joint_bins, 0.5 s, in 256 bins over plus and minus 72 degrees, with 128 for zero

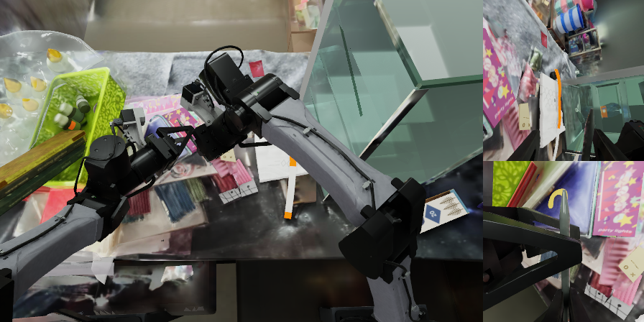R joints 39 126 124 -64 -23 5, 360 66 177, 3 54 -84, 63 -66 -40, 7. L joints -19 91 39 35 24 -65, 397 108 168, 70 -66 -28, -2 -41 91, 53. Camera 74 -8 773, 40 -1 -92, -3 -100 0

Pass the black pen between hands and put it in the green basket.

128 128 128 128 128 128 0 128 128 128 129 127 127 110
